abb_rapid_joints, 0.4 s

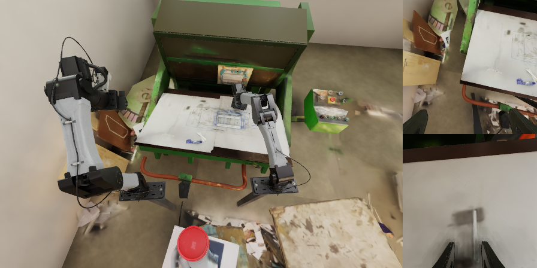R joints 10 165 120 -23 16 25, 580 -259 10, 40 -22 -89, -34 -94 7, 30. L joints 13 77 99 -84 6 11, 277 357 479, 48 0 -88, 1 -100 0, 92. Camera -149 30 1021, 46 -1 -89, -4 -100 -1
T_ROB_R: MoveAbsJ [9.5,164.7,120.3,-23.4,16.2,25.4], vmax, fine, tool0;
T_ROB_R: g_MoveTo 30.3;
T_ROB_L: MoveAbsJ [13.3,77.2,98.9,-83.6,6.3,11.1], vmax, fine, tool0;
T_ROB_L: g_MoveTo 92.2;

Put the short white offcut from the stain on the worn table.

T_ROB_R: MoveAbsJ [8.6,166.3,120.8,-22.0,16.0,24.2], vmax, fine, tool0;
